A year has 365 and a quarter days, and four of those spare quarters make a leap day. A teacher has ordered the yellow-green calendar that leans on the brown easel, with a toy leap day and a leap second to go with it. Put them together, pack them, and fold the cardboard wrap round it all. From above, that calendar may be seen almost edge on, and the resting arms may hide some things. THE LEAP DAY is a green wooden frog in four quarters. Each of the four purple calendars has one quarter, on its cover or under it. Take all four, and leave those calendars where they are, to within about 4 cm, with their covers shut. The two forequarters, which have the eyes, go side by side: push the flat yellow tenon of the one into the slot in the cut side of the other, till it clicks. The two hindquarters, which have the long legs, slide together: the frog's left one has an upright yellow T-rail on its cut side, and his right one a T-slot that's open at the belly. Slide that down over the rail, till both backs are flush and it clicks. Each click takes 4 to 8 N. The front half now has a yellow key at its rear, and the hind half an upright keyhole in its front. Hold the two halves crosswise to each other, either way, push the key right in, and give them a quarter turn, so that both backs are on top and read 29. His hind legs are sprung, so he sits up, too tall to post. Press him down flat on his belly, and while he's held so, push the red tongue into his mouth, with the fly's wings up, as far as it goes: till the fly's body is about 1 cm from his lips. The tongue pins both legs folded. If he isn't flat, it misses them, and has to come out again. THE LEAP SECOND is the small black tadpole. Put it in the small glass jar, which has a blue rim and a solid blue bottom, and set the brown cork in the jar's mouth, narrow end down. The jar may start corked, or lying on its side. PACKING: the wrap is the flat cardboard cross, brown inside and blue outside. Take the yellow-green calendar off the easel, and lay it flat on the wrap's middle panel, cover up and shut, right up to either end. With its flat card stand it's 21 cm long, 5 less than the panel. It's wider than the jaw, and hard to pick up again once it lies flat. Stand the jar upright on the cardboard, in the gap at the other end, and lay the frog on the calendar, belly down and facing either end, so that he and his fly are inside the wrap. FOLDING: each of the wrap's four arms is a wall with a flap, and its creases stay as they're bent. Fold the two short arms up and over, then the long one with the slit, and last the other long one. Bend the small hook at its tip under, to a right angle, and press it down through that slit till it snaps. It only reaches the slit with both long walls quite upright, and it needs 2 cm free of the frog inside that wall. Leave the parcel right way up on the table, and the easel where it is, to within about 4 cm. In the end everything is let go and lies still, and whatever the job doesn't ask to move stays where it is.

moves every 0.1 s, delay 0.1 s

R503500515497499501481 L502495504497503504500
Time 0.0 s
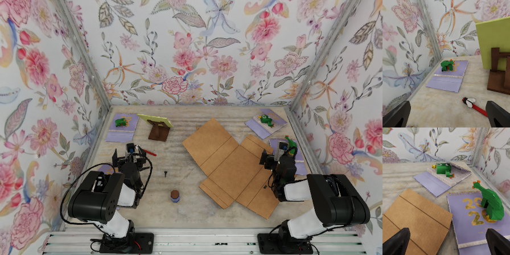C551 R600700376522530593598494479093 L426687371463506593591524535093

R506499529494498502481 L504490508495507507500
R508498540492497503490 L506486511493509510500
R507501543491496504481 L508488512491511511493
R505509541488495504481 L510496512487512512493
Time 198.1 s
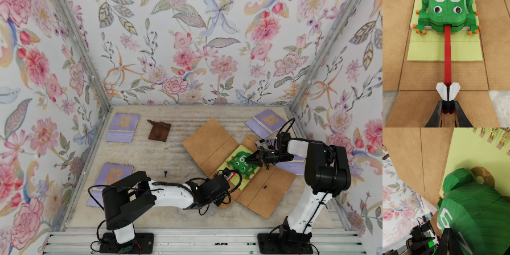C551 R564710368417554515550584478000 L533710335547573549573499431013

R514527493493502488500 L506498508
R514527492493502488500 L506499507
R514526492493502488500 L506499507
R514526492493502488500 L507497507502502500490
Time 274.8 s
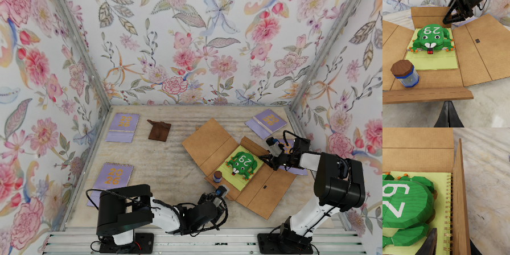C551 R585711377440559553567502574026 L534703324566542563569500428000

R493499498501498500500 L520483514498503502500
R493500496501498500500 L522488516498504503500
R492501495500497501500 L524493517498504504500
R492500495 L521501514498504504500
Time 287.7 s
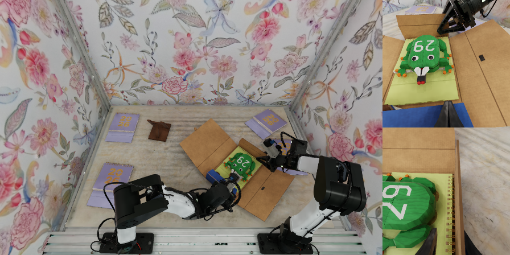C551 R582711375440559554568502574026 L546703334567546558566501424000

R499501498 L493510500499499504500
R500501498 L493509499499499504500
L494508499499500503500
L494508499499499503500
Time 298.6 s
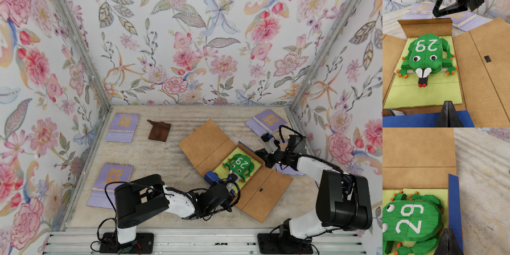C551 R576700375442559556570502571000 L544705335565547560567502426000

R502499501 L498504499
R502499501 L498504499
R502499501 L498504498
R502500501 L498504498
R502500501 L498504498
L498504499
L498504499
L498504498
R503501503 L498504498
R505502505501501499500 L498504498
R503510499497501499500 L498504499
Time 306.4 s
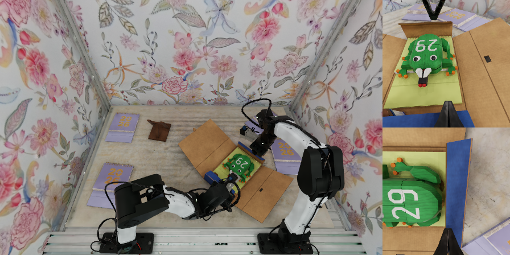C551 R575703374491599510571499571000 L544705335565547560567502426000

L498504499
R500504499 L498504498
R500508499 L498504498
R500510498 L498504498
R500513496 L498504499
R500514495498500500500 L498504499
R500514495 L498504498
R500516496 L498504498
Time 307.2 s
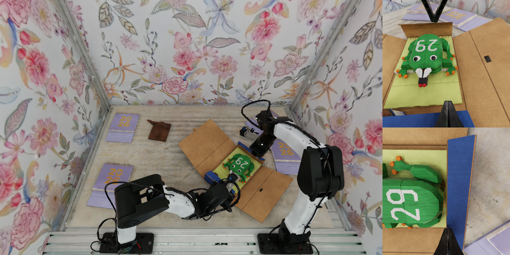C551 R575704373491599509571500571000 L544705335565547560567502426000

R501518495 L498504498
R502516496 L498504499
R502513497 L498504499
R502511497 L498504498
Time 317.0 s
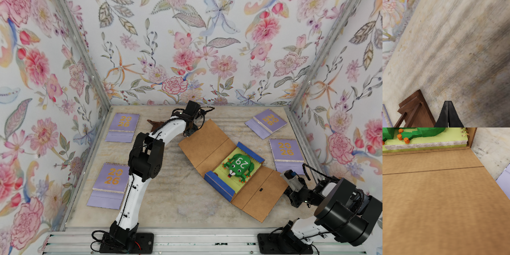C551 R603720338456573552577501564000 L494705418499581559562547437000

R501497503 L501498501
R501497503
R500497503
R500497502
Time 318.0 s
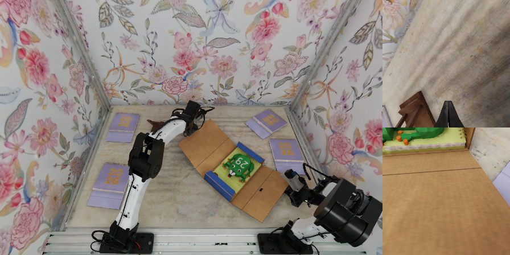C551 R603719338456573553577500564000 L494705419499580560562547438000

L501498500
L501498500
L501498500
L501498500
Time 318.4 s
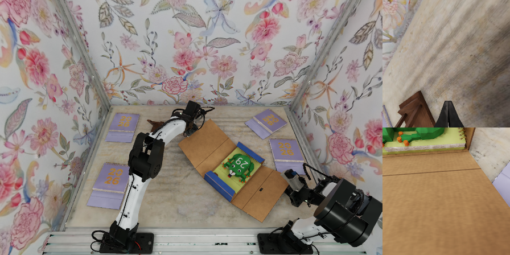C551 R603719338456572553577500564000 L494705419499580560562547437000

L501498500
R497486503 L507495494
R494472507501500501500 L514493488500501499500
R492460509502499501500 L517491483
R486459507 L518489483
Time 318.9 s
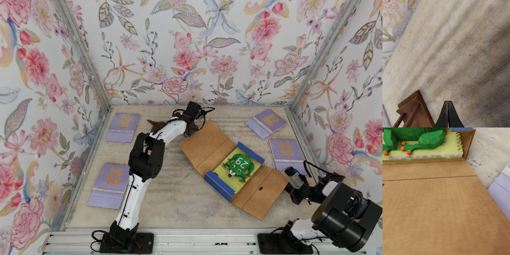C551 R602713341457571555576496565000 L495706418499581559563547437000

R480462503496501503500 L514486486501501500500
R480473499494502503500 L509488490
R478477500493503503500 L506491492
R477480503493504503500 L505491492
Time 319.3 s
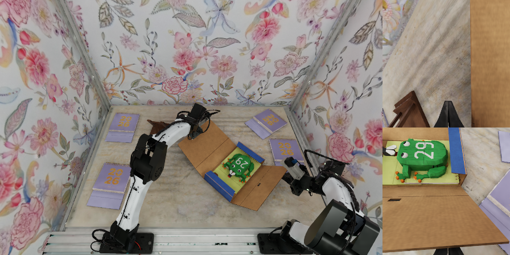C551 R597700344455569557574493567000 L500704414500580560562547437000

R479482505494504501500 L505491492501500501500
R480482510496506500500 L508490492
R481483515497507499500 L509489492
R481483519498507498500 L508487493
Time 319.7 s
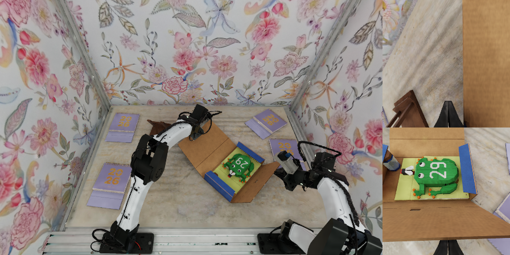C551 R586692346452569553573498568000 L501705413498580560562548438000

R481487525499508497500 L507488494
R479491529499509497500 L507488494
R482495528499509497500 L507489494
R484500534500509497500 L507489494
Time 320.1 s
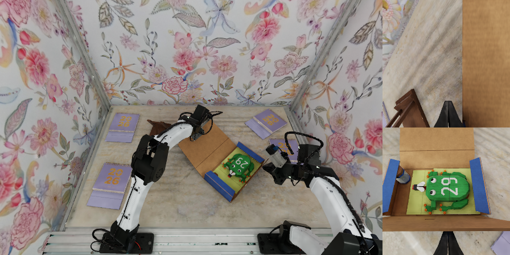C551 R574689349450571550572502570000 L501704413497579561562549439000

R486504541501510496500 L508489494
R486505541502509496500 L507489494
R489515538502509495500 L507489494
R493520534502509495500 L507489494
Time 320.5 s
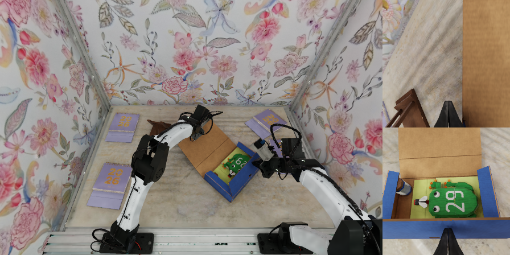C551 R565691356451574547573505568000 L501704413497579561562549439000

R495524531502508495500 L507489494
R498523527503507495500 L507489494
R501522523504507496500 L507489494
R502520520505506496500 L507490495
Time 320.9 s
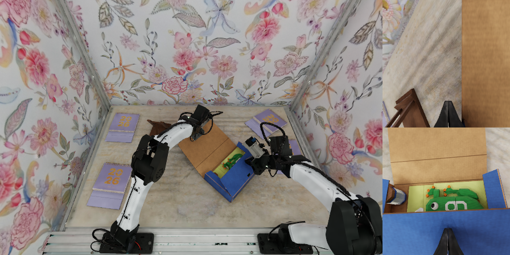C551 R561697360452575545574507567000 L501704413497579561562549439000

R503519518505505496500 L505492498
R504518516505505496500 L502495501
R505517514504505496500 L500497502
R506517512503505495500 L500497502
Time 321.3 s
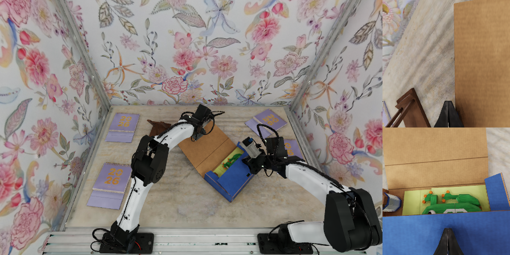C551 R558701363452574547575506566000 L503702411498580560561549438000

R506518511503505495500 L500497503
R506519510502504495500 L500497503
R507519509502504495500 L500497503
R508516508501504495500 L500497503
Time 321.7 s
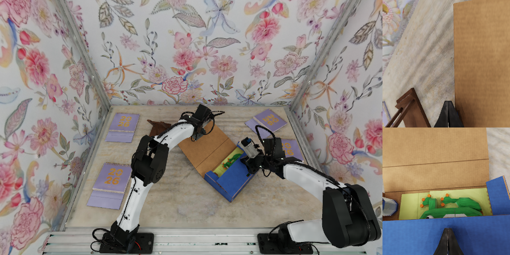C551 R557702365452573549575505566000 L503702411498580560561549438000

R509514506501505495500 L500497503
R509513505501505495500 L500498503
R510513505501505495500 L499498503
R510513504501504495500 L499498503
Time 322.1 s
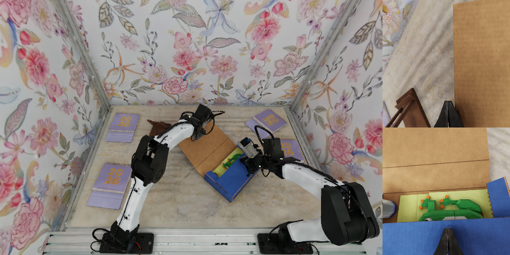C551 R557703366452572549575505566000 L503702411498580560561549437000

R510513504500504495500 L499498503
R510513504500504495500 L499497503
R510513504500504495500 L499498503
R510513504500504495500 L499498503
R510513504500504495500 L499498503
R510513504500504495500 L499498503
R510512503500504495500 L499498503
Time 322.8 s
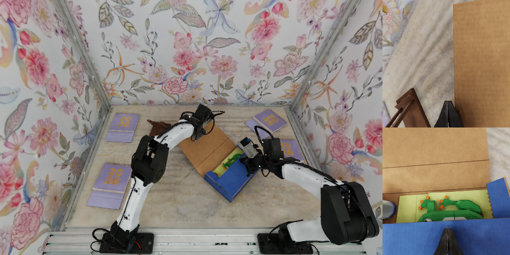C551 R557703366452572549575505566000 L503702411498580560561549437000

R509509502500504495500 L500498503
R507506501500503496500 L500498502
R505504500500502497500 L500498502
R504504500 L500499502
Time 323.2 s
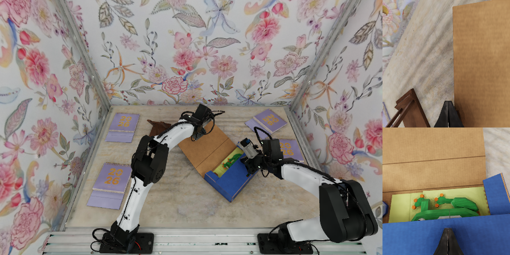C551 R558705367455573551576502564000 L504702411499580560561548437000

R504504500
R503504499 L500499502
R503503499 L500499502
R503503499 L500499502
R503503499
R503504499
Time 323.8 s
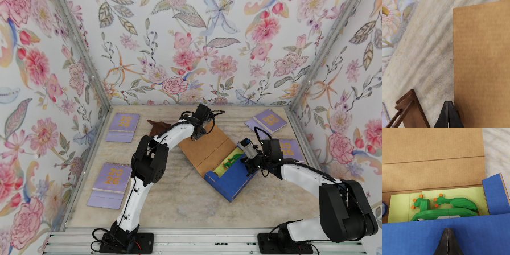C551 R558705367455573551577502564000 L504701411499580560561548437000

R503503499
R503503499
R503503499
R503488499500501499500 L489499508
R503473500501500500500 L478497515501501499500
R502466500502500500500 L474497518
R507464490506499503500 L472490504500503498500
R513469477508497505500 L476485486499505496500
R516477467507496506500 L482481473498506495500
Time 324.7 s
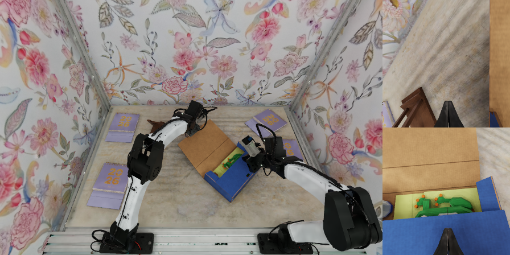C551 R560699366456572553578500563000 L495700415499580560563547438000

R514488463508493508500 L483480469498507494500
R509494464510491509500 L482484468497508493500
R507496465512491509500 L477493467495507493500
R505499469514490509500 L476499465493508492500
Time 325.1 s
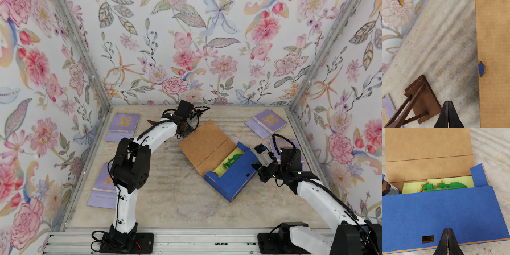C551 R567697356453567558578500563000 L490692406507580560563543435000

R503502472515490508500 L477501464493509490500
R503507474514490508500 L479502463494510490500
R498512481512490507500 L480507463494512488500
R494515488511490507500 L482511463494513485500
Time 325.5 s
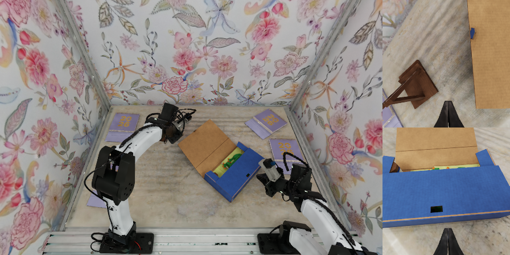C551 R572704344447558562577502564000 L480690394518582554563532430000

R492509495510491505500 L488514470495512487500
R488507505509493503500 L492523474496513485500
R484506514508495502500 L496530478497515482500
R487500514508496501500 L498540483497515481500
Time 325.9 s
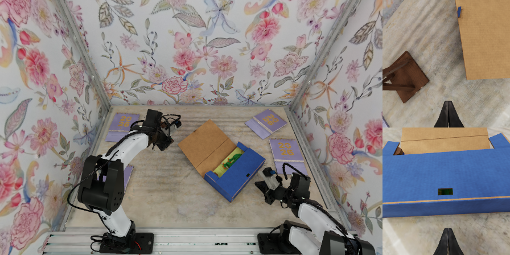C551 R570712341441555559573505568000 L473693385533581548562520424000

R494492514509499500500 L502544490498514482500
R501486514509501500500 L509546496499513483500
R501486511508501500500 L511539496499511487500
R501490507505500501500 L511540500499509489500
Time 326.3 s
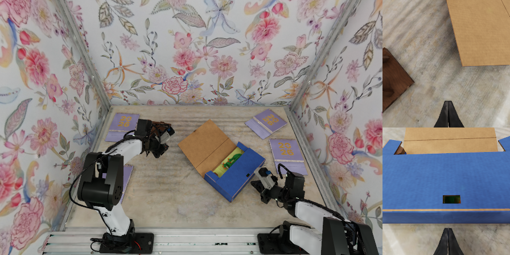C551 R568714343439553559571503570000 L471705383550576543557508418000

R500492505504500501500 L512536504501508490500
R500492504504500501500 L510536505500507491500
R499493503503499501500 L513530503499505494500
R499493503503500501500 L517519502499504497500
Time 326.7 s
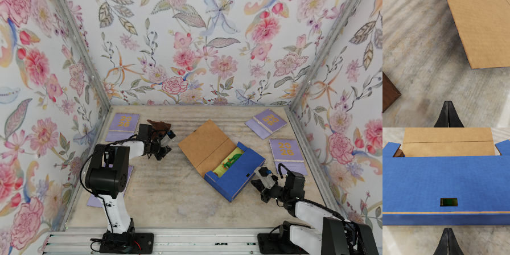C551 R568713343440552560571502570000 L474713386557571541554505416000

R499493503503499501500 L519512503500503498500
R499493503503499501500 L518511502499502498500
R500494503503499500500 L514512502
R499494503503499500500 L510513500496500500500
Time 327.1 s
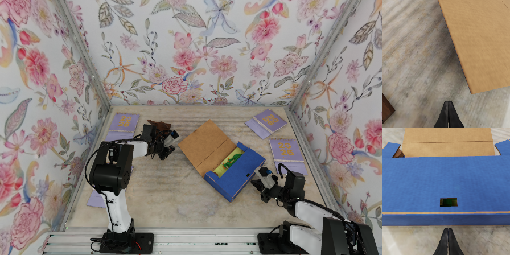C551 R568713344440552560571502570000 L478714388560569541552506415000

R499494502503499501500 L510513499495500500500
R499494503503499501500 L510513498495500501500
R499494503503499501500 L509516496494500501500
R499494502503499500500 L507517495494500501500
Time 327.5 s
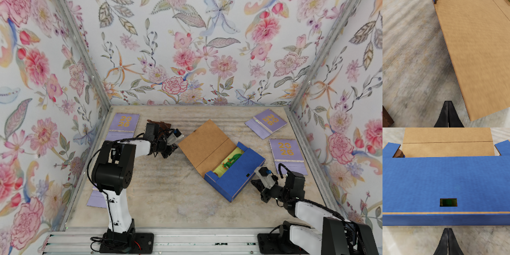C551 R568713344440552560571502570000 L482713390561568542551506414000

R499494502 L504518495494500501500
R499494502 L501518494494500501500
R499494502 L500518494494500501500
R499494502 L500518493494500501500
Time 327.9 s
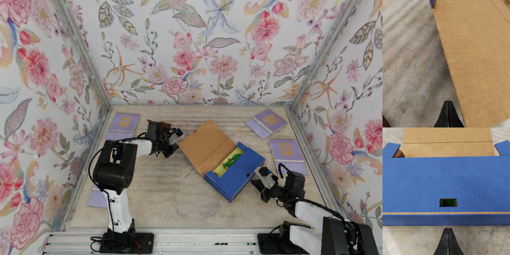C551 R568713344440552560571502570000 L483713390561568541552506415000

R500494502 L500518493494500501500
R500494502 L500518493494500502500
R500494502 L500518493495500502500
R499494502 L500518493495501501500
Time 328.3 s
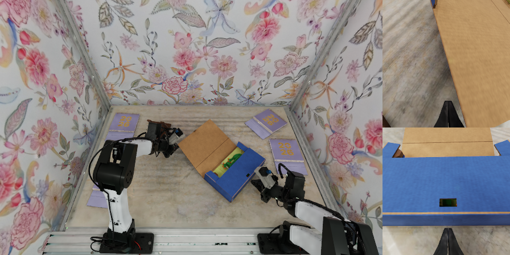C551 R568713344440552560572502570000 L483713390560568541552506415000

R499494502 L500518492494501501500
R499494502 L500518493495501501500
R500494502 L500518492495501501500
R500494502 L500518492495501501500
R499494502 L500518492495501501500
R499495501 L499518493495501501500
